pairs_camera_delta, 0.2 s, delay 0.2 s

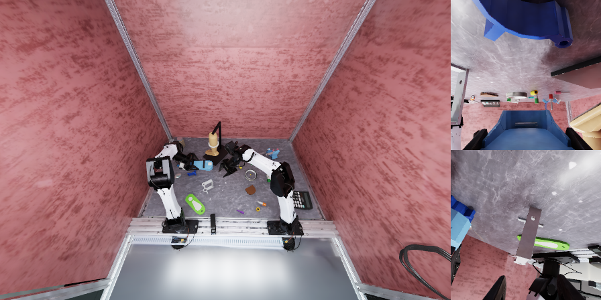R -21 154 830, -58 66 47, 61 74 -28, 45. L -200 107 907, 70 43 57, -4 -77 64, 68. Camera 873, 1 -64 -77

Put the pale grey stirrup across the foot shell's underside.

R: position x=-10 y=+2 z=-4 rotation rx=-12.5 ry=+3.3 rz=+4.3 grip=-1 | L: position x=+0 y=+0 z=+0 grip=-41
